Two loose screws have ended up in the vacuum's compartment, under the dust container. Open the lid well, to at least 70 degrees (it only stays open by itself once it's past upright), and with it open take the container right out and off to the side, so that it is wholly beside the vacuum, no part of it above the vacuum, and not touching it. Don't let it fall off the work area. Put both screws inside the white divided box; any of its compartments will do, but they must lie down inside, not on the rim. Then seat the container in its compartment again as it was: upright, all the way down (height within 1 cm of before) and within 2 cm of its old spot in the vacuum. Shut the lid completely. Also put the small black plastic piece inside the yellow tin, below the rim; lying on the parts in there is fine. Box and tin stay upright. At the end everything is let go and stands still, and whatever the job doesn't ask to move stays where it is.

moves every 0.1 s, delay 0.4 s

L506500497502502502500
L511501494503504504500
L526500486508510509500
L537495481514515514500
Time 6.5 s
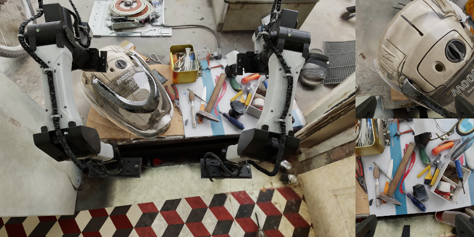C564 R567639365501589546600499499094 L428639365502589546600498499094

L544492477519518518500
L543491478521517520500
L537492483521515520500
L533493487521512519500
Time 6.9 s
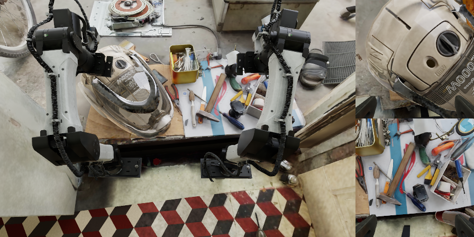C564 R567639365501589546600499499094 L437642361503589546599504486094

L529493489522509518500
L529491489523508517500
L530490488524508516500
L531490487525508516500
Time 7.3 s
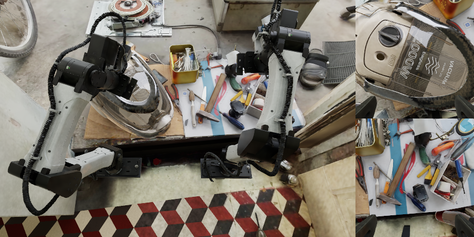C564 R567639365501589546600499499094 L455643351503581559587526459094

L532495485526509518500
L532500484526509521500
L526511484528507525500
L520517485530506527500
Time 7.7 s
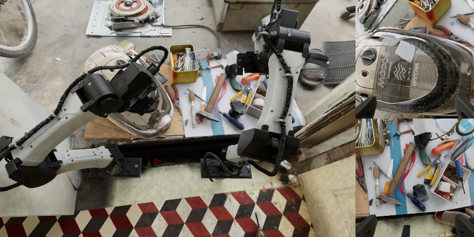C564 R567639365501589546600499499094 L471643344507569572570548447094

L505528490530502527500
L493531495531500524500
L487529503527497519500
L488523507524497514500
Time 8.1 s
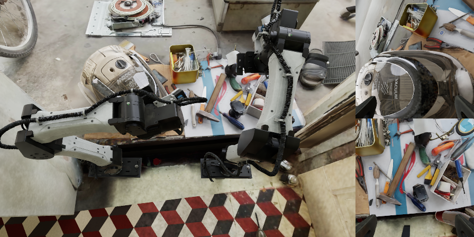C564 R567639365501589546600499499094 L485648337507557582549570447094

L492509510518498507500
L494501511514500504500
L496492509510501502500
L499490506508502501500
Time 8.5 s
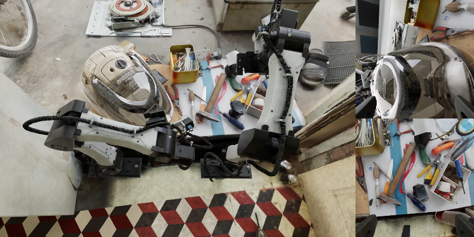C564 R567639365501589546600499499094 L485666334493536593525591466094

L500490505507501501500
L499490505506501502500
L499491505506501503500
L499491504506502503500
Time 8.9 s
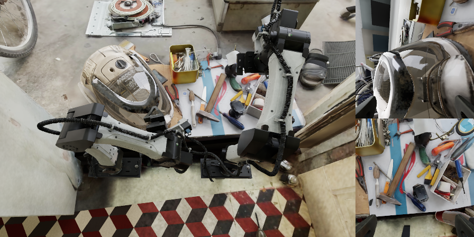C564 R567639365501589546600499499094 L484669335492530595524593473094

L499491504506501503500
L499491504506501503500
L498491504506501504500
L498490504505502504500
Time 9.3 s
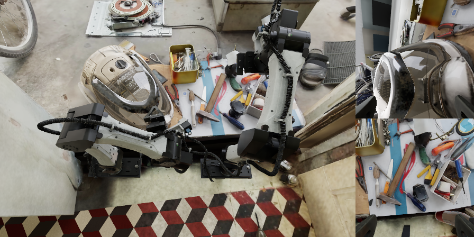C564 R567639365501589546600499499094 L484668335492530595525593473094

L498490504505502504500
L498490504505502505500
L498490504505502505500
L498490504505502505500
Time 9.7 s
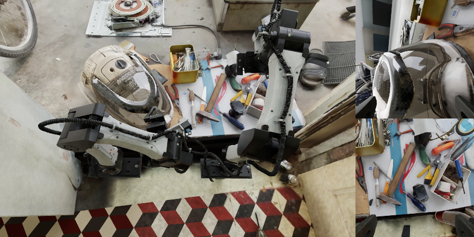C564 R567639365501589546600499499094 L485669335492529595526593474094

L498490504505502505500
L498490504505502505500
L498491504505501504500
L497493503504501504500
L496495502502501504500
L496496501501500504500
L496497501501500504500
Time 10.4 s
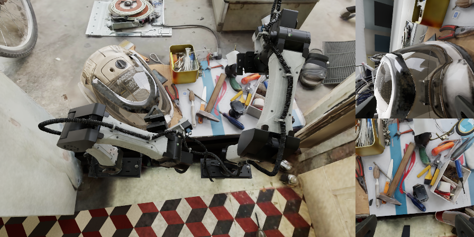C564 R567639365501589546600499499094 L485668336493527596525594476094

L496497501501500503500
L496497501501500503500
L496497501501500503500
L496498501501500503500
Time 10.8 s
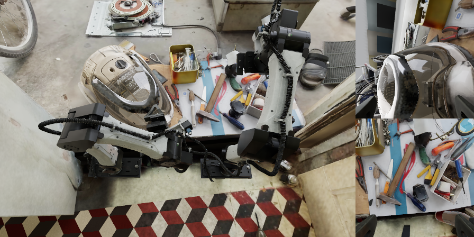C564 R567639365501589546600499499094 L485667336493525597524594477094

L496500506499499503500
L495502512498499503500
L496503518
L499504521497501499500
L504504521499503498500
L507505521500504498500
L511503518502504498500
L513500516503504498500
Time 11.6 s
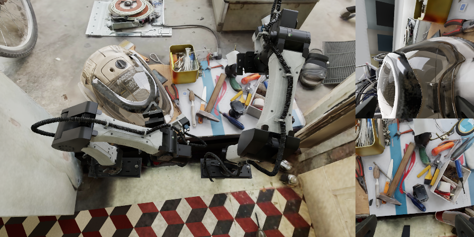C564 R567639365501589546600499499094 L481668341489527596521595475094

L514497510503503497500
L512496506502502496500
L510490504502500494500
L509483503501499492500
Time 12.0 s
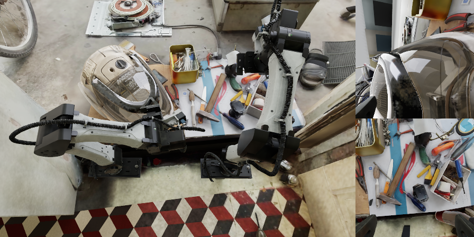C564 R567639365501589546600499499094 L480671346490528596518595474094

L510467502498500490500
L512449502496500487500
L509436503494501484500
L503433504493502485500
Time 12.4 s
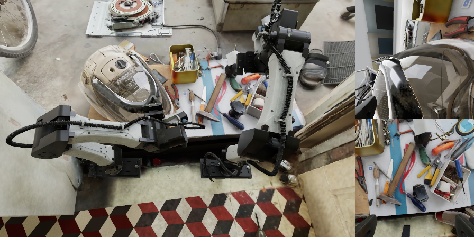C564 R567639365501589546600499499094 L481670347491527596516595475094

L497434506494502487500
L495432508495502488500
L491431510497501491500
L488431511499501492500
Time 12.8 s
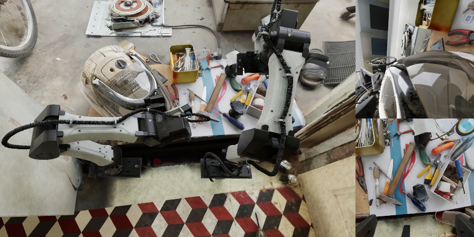C564 R567639365501589546600499499094 L485657348497535594526591467094

L485432512501501494500
L483433514502501495500
L479433517503500496500
L477433519504499498500
